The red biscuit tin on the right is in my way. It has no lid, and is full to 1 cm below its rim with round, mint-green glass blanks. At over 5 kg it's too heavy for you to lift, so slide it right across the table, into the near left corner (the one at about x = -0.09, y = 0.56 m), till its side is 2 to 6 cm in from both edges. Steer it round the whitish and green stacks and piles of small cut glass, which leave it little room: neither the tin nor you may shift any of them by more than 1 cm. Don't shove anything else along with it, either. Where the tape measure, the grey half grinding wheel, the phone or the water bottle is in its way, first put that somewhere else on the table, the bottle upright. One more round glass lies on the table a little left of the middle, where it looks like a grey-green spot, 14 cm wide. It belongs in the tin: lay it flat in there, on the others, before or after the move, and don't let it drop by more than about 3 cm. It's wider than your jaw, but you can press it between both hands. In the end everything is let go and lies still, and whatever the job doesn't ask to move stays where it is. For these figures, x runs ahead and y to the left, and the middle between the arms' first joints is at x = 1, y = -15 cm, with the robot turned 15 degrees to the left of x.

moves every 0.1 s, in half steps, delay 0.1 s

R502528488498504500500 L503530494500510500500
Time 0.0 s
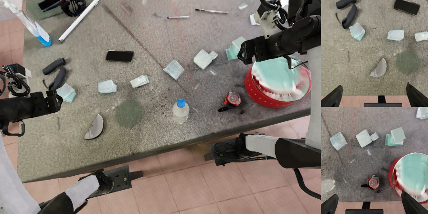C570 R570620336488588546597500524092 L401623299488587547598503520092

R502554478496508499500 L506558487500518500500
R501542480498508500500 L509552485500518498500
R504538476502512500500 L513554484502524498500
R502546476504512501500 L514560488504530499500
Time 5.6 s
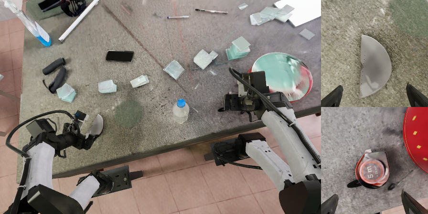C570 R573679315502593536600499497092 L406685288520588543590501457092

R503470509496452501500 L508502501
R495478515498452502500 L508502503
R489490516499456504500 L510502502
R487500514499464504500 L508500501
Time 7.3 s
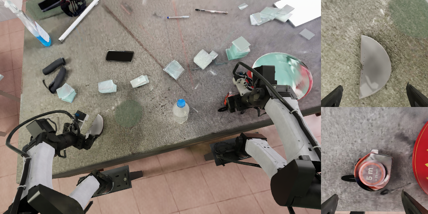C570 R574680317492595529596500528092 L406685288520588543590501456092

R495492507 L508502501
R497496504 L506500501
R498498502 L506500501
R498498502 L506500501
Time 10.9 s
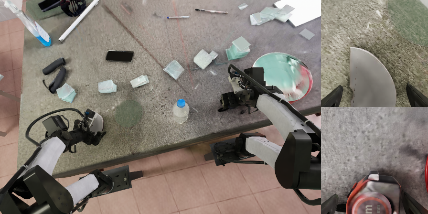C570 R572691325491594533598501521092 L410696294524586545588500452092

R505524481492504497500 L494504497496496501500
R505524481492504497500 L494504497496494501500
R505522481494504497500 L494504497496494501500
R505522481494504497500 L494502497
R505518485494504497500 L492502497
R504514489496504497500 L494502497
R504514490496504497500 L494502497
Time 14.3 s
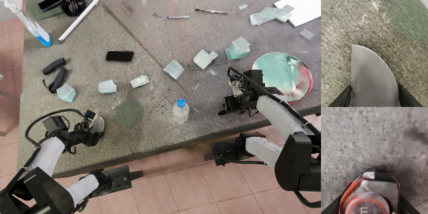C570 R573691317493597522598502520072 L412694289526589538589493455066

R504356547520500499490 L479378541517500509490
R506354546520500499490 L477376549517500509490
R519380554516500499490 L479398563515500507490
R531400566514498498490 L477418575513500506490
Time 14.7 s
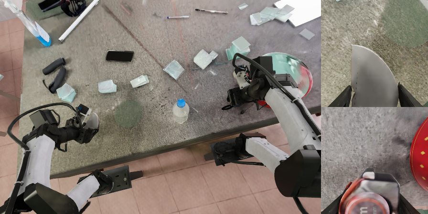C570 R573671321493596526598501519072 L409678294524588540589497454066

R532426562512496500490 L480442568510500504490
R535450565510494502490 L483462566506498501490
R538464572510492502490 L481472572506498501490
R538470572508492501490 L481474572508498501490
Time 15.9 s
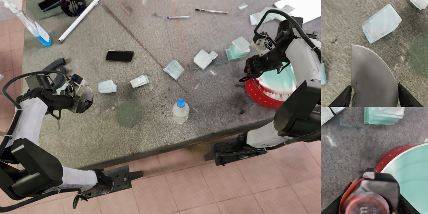C570 R593667351493596525598502521072 L402675324523589540589497454066

R544472577512492502490 L480474578510498502490
R544474575510492502490 L483476576508498501490
R546474575510492502490 L482474580508500501490
R546472575512494502490 L480474578510500502490
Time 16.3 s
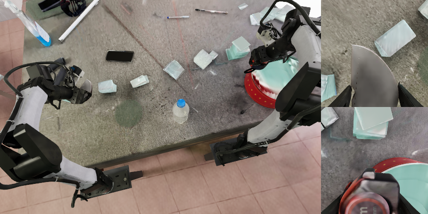C570 R601667362492596526597502523072 L399675335523589540589497455066

R546474573512494502490 L480474578510500502490
R548474575510494502490 L482474578508498501490
R545474571510494502490 L483474576508500501490
R548476573510494502490 L483476576508500501490
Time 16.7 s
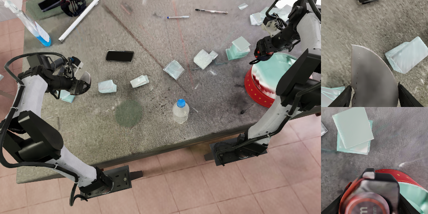C570 R608667373492596526597502524072 L396675346523588541589497455066

R550476574510494502490 L482476580508500501490
R548476573512494500490 L483476576510498504490
R549486569514494500490 L485482577510500504490
R549492571514494500490 L483486576508500501490
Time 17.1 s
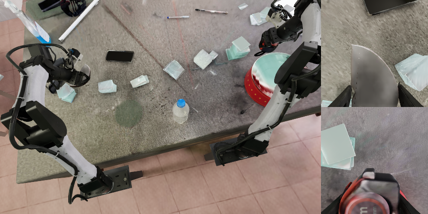C570 R615668383491596526597502526072 L394676356523589540589498455066

R544494564514494500490 L483488572510500502490
R537518553514494500490 L485506562510498502490
R531536542514494500490 L488518557508500501490
R524532535514496500490 L491516551508500501490
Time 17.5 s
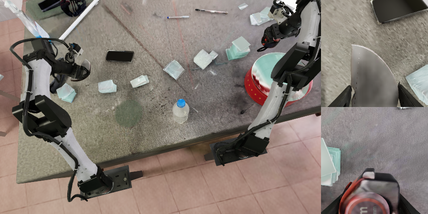C570 R621673393492595529596499527072 L391680366522588541589498455066

R515548517505496505490 L494528537508500501490
R506564503497496508490 L496530526508500501490
R502570500495496507490 L499530520508500501490
R502548498497498508490 L503528507
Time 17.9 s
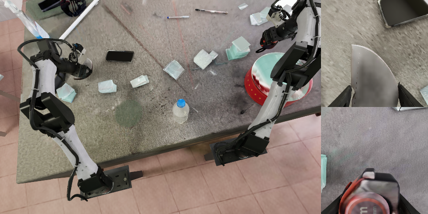C570 R623683394492595529596500528072 L390686370521587544590501456066

R504534499 L504530503
R506524503506498503490 L503526505
R504524503506498503490 L503524507
R502516498503498505490 L503522505
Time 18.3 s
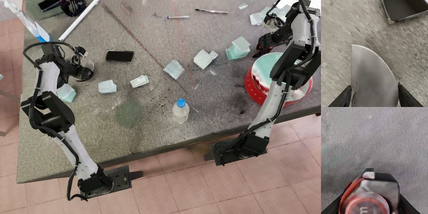C570 R622691394491596527596501528072 L390692370521588543590500456066

R504502503506498503490 L503518505
R505500505508498503490 L503514507
R506504501506498503490 L503512507
R503510496 L503512507
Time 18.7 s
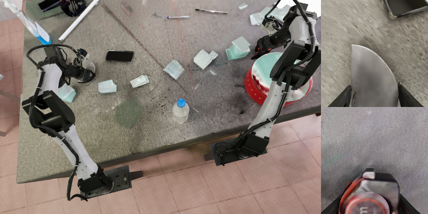C570 R623693395491595529596500528072 L390695370521588543590500456066

R503514494 L503514505
R501516492 L503510505
R501514492 L503504505
R501514492 L503500507
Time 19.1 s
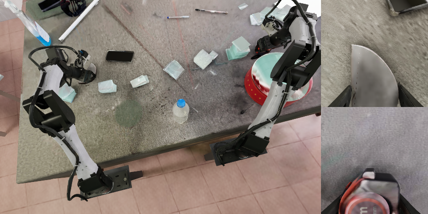C570 R623693395491595530596500528072 L390697370521588543590500456066

R501514492 L503500507
R501514492 L503500507
R501514492 L503500507
R501514492 L501500506
R501514492 L503500507
R501514492 L503500505
R501514492 L503500507
R501514492 L503500505
R501514492 L503500505
R501514492 L503500505
R501514492 L503500505
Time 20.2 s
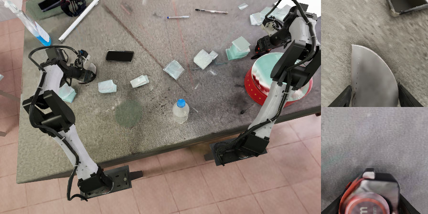C570 R623693395491595530596500528072 L390697370521588543590500456066

R501514492 L503500505
R501514492 L503500505
R501514492 L503500505
R501514492 L503500505
R501514492 L503500505
R501514492 L503500505
R501514492 L503500505
R501514492 L503500505
R501512492497498504517 L503498505500502500519
R501510492499498504517 L503496505502502500519
R504476489500498502513 L497464493502502500514
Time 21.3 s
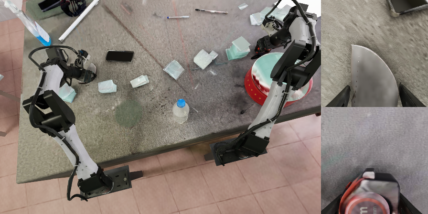C570 R623693395491595530596500528087 L390697370521588543590500456083

R507442485 L487436480
R511394482502500502500 L486394463
R524350492511502498500 L486350461512502502500
R526376504515500496500 L486358475516502503500
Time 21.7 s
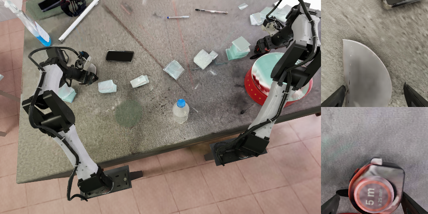C570 R622684390488597523596505528088 L391692364523590538590495456084

R531408499515510496500 L511384473518504501500
R533436483510518502500 L537428460513506498500
R536436468507526505500 L556448445509508495500
R529436473508522503500 L543452461509506495500
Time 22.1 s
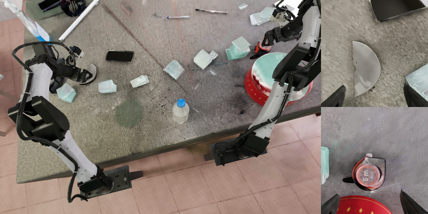C570 R626676389490596527597504522088 L394680359523587543589499455084

R525438472505526505500 L552446466511506496500
R521450471503528507500 L559448462511506494500
R528458468501532508500 L572450449509506493500
R525460474501526506500 L553452464509504493500
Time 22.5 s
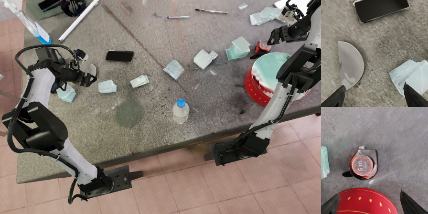C570 R629673385491596527599506510088 L403676354527585545587499451084

R527460474501528506500 L553450464509504493500
R528458476503530505500 L558454459509504493500
R535458476504534503500 L572454449509504493500
R530458479504528501500 L555456465509504493500
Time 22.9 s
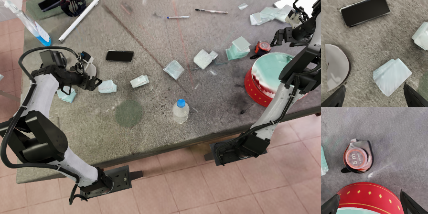C570 R632673382490596524599511497088 L413672348530583547586499448084

R528458476502528502500 L553456463509502493500
R527462472501530504500 L556462459509502493500
R533460471501534504500 L570460447508504491500
R532460477504528501500 L553460463507504493500
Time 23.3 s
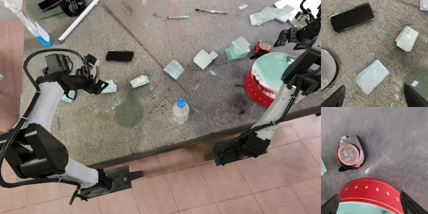C570 R635673378491597523598514483088 L423668342533580550584499446084

R530460477502528502500 L551462462507502493500
R530460477502530502500 L556466457507502493500
R535460476502534502500 L570464447508504491500
R532468481502528500500 L547466461507502493500
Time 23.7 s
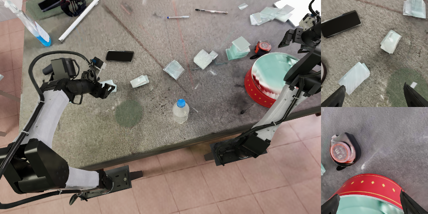C570 R638672375490597521595516472088 L431665337536578551583498444084

R532470479502530500500 L547466461507500493500
R534472479502532500500 L552470456507502493500
R535472474502534502500 L566468446507502493500
R530472477502528500500 L545470461507500495500
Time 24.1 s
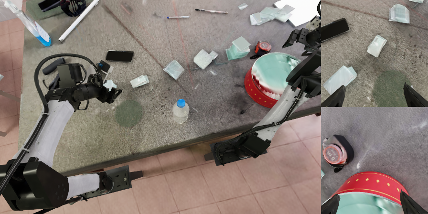C570 R642671372491597521589517457088 L443660331541574553580498440084

R529472475502528500500 L543474463505498497500
R527472472502530502500 L546478459505498497500
R530472467502534502500 L558476449505500497500
R527468472502528500500 L535476463505496497500
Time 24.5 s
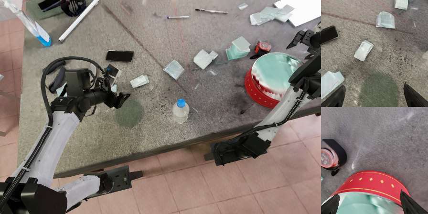C570 R645672368491598520582518445088 L453657324546571554578498437084

R529464473502528500500 L534478465505496497500
R529464473504530501500 L541480462504496499500
R535462472504534501500 L555476453507498497500
R530462477504528499500 L532478467506494499500
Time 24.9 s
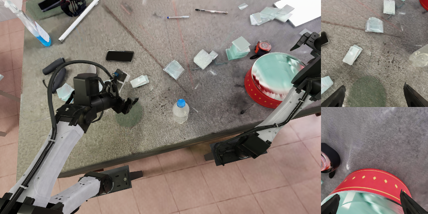C570 R648672365491598519573519434088 L463653318550568554575498434084

R529462475504528499500 L530482467504492499500
R527462474504530501500 L537484464504494499500
R532464467502534500500 L550480456507496497500
R527464472502528498500 L527482470506494499500
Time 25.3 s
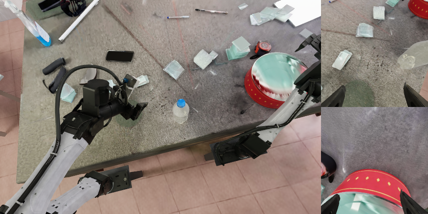C570 R652672362492598519563520425088 L473649312553565555573498432084

R527466472502528498500 L527482472504492499500
R525468470502530500500 L534484467504492499500
R528472464502534502500 L548478458507494497500
R524472470502528500500 L527482472507492497500
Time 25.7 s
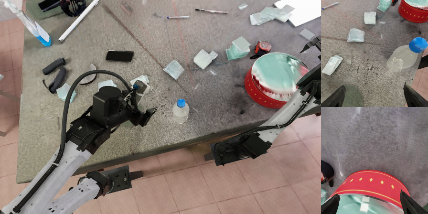C570 R655672359492598518552520417088 L483646305556562554570498429084

R515480470500526502500 L520484481506490499500
R511486473499526504500 L521488481506490499500
R511492471497528506500 L533482473506492499500
R515494470497530506500 L533480473507492497500
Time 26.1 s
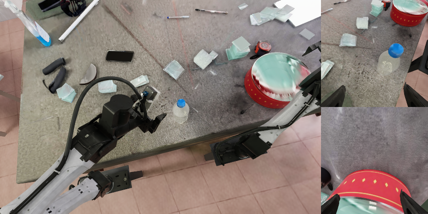C570 R656675355490598516541519411088 L491644300559560554569499427084

R514488476500522502500 L514482488506490499500
R503500480497518504500 L511486504509490497500
R496508485495514503500 L516490513509490497500
R492510486495512503500 L520498512507494497500
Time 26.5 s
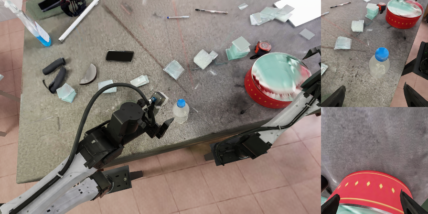C570 R656679352487598513532517407088 L497643298560557556569499427084

R494506489496510501500 L516504511504494501500
R495500491498510502500 L510502510506494501500
R494496489498508502500 L507502509506494501500
R492498488497506504500 L503500509504494501500
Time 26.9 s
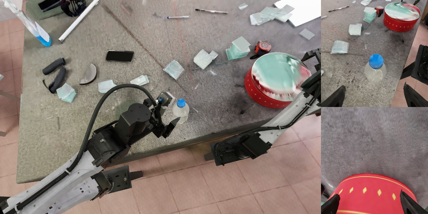C570 R655682352486598512527516405088 L501643298562555556568499427084

R490500486495504503500 L501504508504494503500
R490502486495504503500 L503504507504494503500
R488506486495504503500 L505502509504494501500
R489502484495502503500 L499502508504494501500
